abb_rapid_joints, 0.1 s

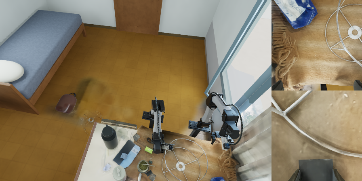R joints 12 102 57 -36 -23 -68, 305 -97 18, 6 42 -91, 99 -15 0, 43. L joints 13 76 97 -84 6 12, 271 275 305, 47 0 -88, 0 -100 -1, 93. Camera 787 -227 1500, -58 -13 -81, -22 97 0
T_ROB_R: MoveAbsJ [12.1,101.9,56.8,-35.7,-23.4,-67.5], vmax, fine, tool0;
T_ROB_R: g_MoveTo 43.2;
T_ROB_L: MoveAbsJ [13.1,75.8,97.3,-83.8,5.8,11.8], vmax, fine, tool0;
T_ROB_L: g_MoveTo 93.2;

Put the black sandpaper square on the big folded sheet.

T_ROB_R: MoveAbsJ [12.0,102.3,56.9,-36.4,-22.1,-67.8], vmax, fine, tool0;
T_ROB_R: g_MoveTo 38.0;
